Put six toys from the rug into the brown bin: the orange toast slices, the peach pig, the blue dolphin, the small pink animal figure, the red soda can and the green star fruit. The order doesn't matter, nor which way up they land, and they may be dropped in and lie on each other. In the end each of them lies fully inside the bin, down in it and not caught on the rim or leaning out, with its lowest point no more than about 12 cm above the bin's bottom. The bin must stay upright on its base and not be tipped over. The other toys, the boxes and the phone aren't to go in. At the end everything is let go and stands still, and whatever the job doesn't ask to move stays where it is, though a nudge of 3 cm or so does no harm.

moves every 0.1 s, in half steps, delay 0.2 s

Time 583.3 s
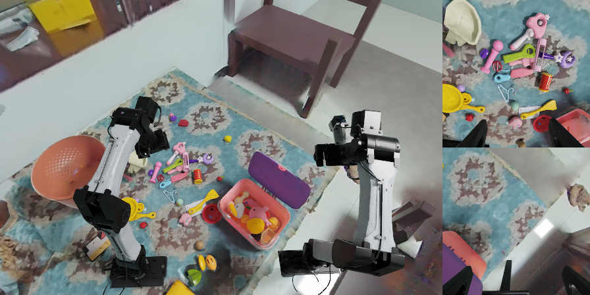C557 R587672353498590544600500505095 L442694370504599516594491532064

L622618523489516503500
L608618515493514502500
L595618510495514503500
L551590492492510506500
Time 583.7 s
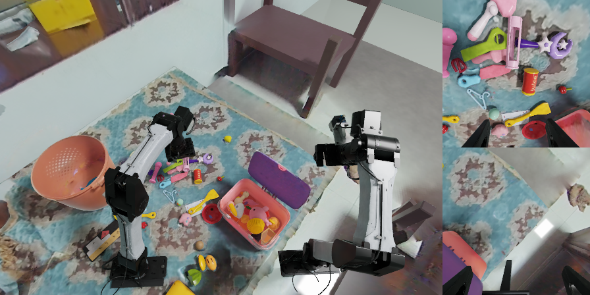C557 R587672353498590544600500505095 L460711372504600507597495524060

L518566480490506508500
L497532481492502506500
L493512488495500505500
L495502495
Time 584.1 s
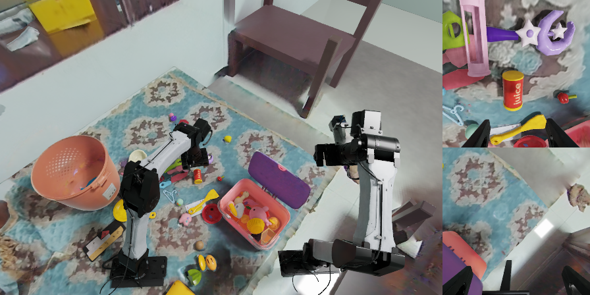C557 R587672353498590544600500505095 L470726371502600501598498518060

L496500493
L496500493
L496500493
L496500493
L496500493
L495500495
L497500495
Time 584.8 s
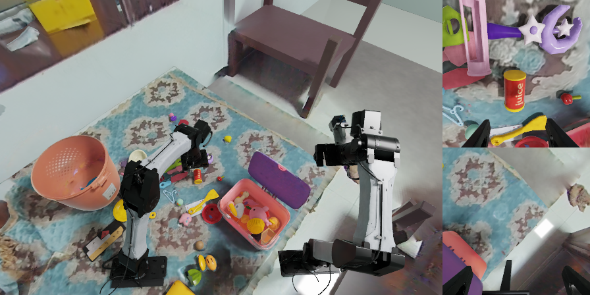C557 R587672353498590544600500505095 L469727370501600500598499518060

hold
hold
hold
hold
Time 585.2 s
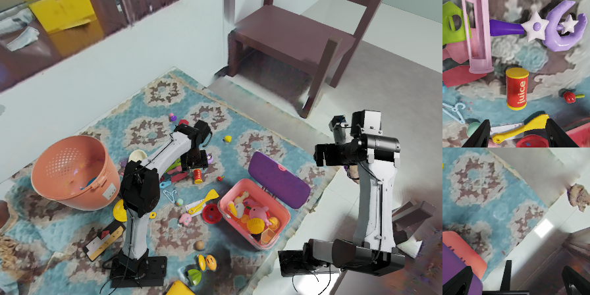C557 R587672353498590544600500505095 L469727369500600499598500518060

hold
hold
L508518517507500498500
L517534529514502493500
L517562531514502493500
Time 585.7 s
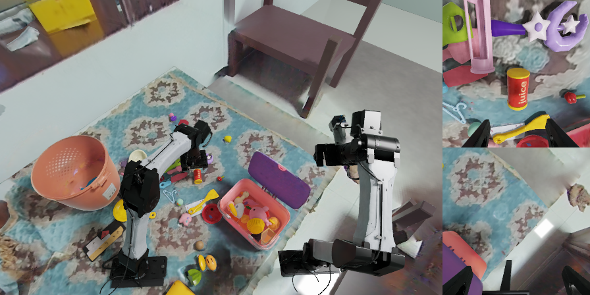C557 R587672353498590544600500505095 L469727370500600500598500518060

L514584524510500494500
L509586515505500497500
L504580507
L501560502502502499500
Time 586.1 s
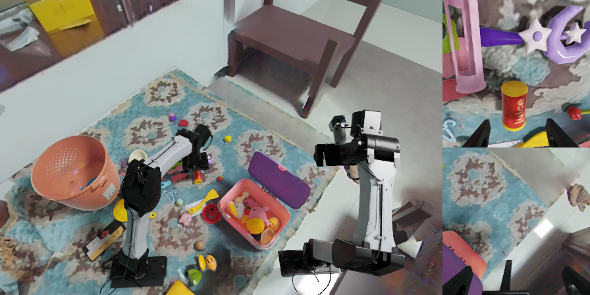C557 R587672353498590544600500505095 L469735372501600503598498518060

L500544500500500498500
L500528498500500500500
L498524491498502501500
L498518491496502501460
